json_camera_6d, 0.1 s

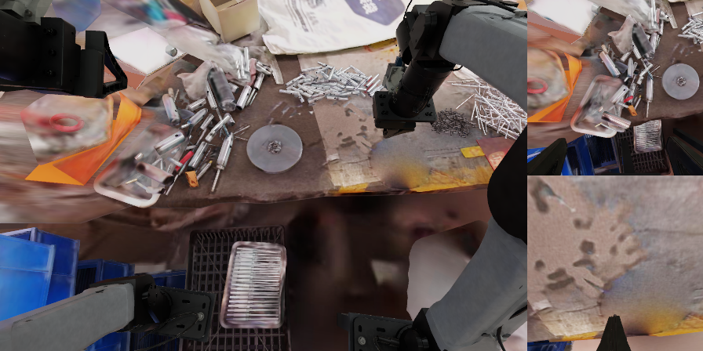R 261 -91 558, 6 42 91, 100 5 -9, 1. L -229 -126 341, 11 -7 99, 99 10 -10, 92. Camera 545, -6 -41 -91
{"right": {"position": [0.261, -0.091, 0.558], "rotation": [0.079, -0.907, 0.413, 0.995, 0.048, -0.085], "gripper": 0.001}, "left": {"position": [-0.229, -0.126, 0.341], "rotation": [0.090, -0.993, -0.080, 0.990, 0.098, -0.104], "gripper": 0.092}}

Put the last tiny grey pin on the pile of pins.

{"right": {"position": [0.333, -0.119, 0.558], "rotation": [0.062, -0.920, 0.387, 0.996, 0.031, -0.086], "gripper": 0.000}, "left": {"position": [-0.229, -0.126, 0.340], "rotation": [0.092, -0.992, -0.081, 0.990, 0.100, -0.104], "gripper": 0.092}}
